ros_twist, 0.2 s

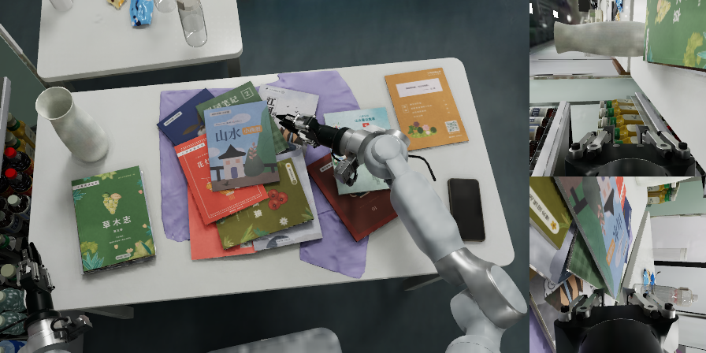R 705 -154 66, 65 65 -40, 28 29 92, 26. L 500 464 108, 96 20 -17, -17 -3 -99, 30. Camera 185 -4 1133, 33 -7 -94, -20 -98 0

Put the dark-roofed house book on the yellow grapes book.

right_twist: {linear: {x: 0.023, y: 0.030, z: -0.045}, angular: {x: 0.16, y: -0.15, z: 0.04}}
right_gripper: {position: 0.027}
left_twist: {linear: {x: 0.000, y: 0.000, z: 0.000}, angular: {x: 0.00, y: 0.00, z: 0.00}}
left_gripper: {position: 0.030}
